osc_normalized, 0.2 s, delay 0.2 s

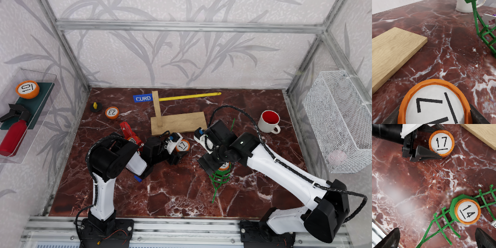R 225 -81 181, 30 29 -91, 71 -71 0, 87. L 351 31 31, 56 -74 -38, -79 -61 2, 68. Camera -146 6 945, 57 0 -82, 2 -100 1

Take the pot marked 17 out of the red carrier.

[0.000, 0.000, 0.000, 0.000, 0.000, 0.000, -0.83, 0.017, -0.010, -0.032, 0.000, 0.000, 0.000, -0.20]
